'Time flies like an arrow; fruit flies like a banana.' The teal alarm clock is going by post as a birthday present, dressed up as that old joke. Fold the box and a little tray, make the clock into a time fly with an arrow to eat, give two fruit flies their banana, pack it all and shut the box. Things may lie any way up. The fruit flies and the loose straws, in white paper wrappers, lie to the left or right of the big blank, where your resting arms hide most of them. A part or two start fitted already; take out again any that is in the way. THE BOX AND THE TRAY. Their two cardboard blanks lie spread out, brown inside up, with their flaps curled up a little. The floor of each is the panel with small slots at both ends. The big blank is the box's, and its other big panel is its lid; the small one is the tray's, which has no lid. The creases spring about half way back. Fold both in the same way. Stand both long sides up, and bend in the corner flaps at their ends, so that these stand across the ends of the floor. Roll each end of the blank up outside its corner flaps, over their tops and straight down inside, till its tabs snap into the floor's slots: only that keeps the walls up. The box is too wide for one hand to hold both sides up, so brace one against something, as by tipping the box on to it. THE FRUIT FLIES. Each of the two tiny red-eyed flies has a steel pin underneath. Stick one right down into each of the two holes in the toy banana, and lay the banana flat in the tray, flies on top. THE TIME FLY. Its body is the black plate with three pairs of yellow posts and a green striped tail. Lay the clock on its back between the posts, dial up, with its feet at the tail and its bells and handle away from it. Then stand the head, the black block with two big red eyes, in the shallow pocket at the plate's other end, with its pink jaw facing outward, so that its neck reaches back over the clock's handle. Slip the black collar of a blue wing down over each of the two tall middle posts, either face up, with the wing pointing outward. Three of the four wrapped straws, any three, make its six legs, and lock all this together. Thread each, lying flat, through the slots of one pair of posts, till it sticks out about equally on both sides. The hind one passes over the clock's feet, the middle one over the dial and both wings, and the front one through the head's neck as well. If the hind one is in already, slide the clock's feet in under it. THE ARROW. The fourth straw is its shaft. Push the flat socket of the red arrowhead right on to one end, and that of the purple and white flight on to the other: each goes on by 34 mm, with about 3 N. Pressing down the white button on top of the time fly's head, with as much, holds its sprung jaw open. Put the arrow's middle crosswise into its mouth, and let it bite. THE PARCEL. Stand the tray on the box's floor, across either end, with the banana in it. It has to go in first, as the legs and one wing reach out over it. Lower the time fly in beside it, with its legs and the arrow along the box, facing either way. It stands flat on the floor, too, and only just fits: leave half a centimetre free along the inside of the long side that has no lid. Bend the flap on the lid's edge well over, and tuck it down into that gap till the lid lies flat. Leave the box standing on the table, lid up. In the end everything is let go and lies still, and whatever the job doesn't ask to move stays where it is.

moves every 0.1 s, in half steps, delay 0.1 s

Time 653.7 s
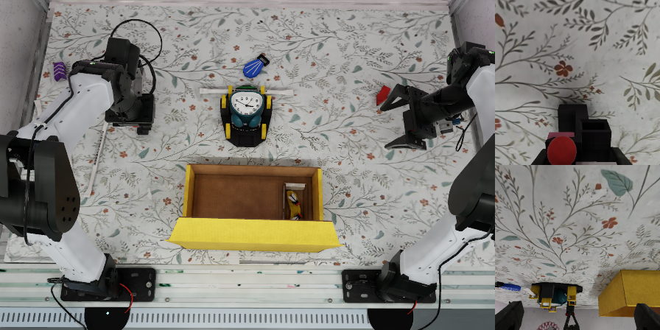C572 R578696338448586499500499400091 L437709347501599515600499498040

L499502508
L499502508
L499502508
L499502508504500500516
L499502508504500500516
L499500508504500500512
L499498504
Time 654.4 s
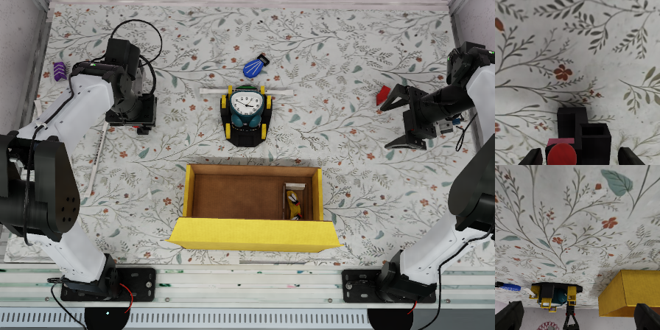C572 R578696338448586499500499400091 L437709348501599516600499498054

hold
hold
L497498497
L497498497
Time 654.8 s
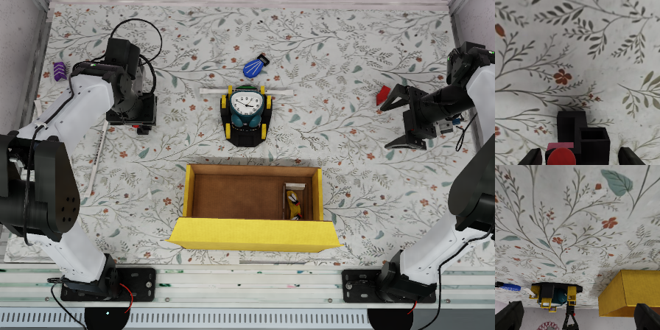C572 R578696338448586499500499400091 L438709349501598517600499498055

L497498497
L499498497
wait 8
L499482502506500500500
L500466506511500500500
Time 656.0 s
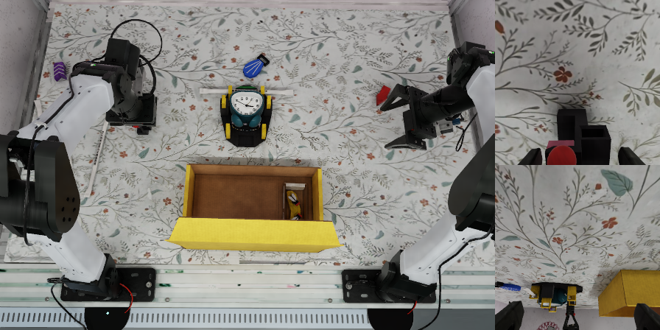C572 R578696338448586499500499400091 L438709348501599517600499498055

L501450509515500499500
L500436511520500499500
L501412509517504500500
L500394504511510500500
L500410504505526504500
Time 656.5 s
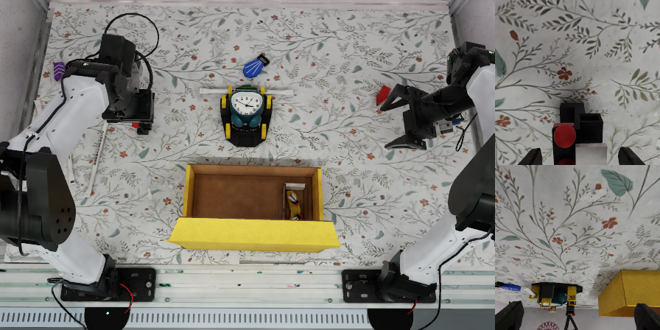C572 R578696338448586499500499400091 L438703349502598521600499498055

L502430501501540509500
L503462493496550511500
L504478489493556512500
L502486494493558512500
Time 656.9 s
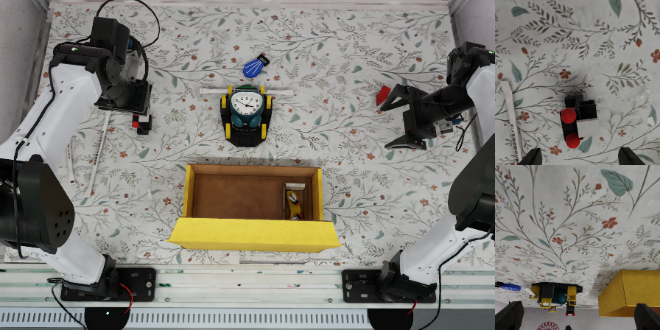C572 R578696338448586499500499400091 L438693349502598521598502481055

L503492499493560512500
L504496501493560512500
L506498502494560511500
L506496502494560511500
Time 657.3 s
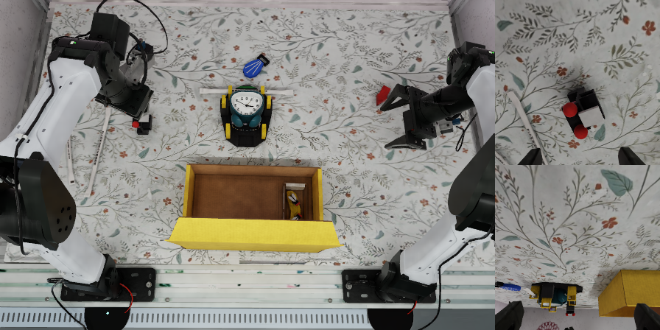C572 R578696338448586499500499400091 L438692349501599517589507455055

L507496503493560508500
L508496501493562508500
L508498501493562508500
L510498497491562507500
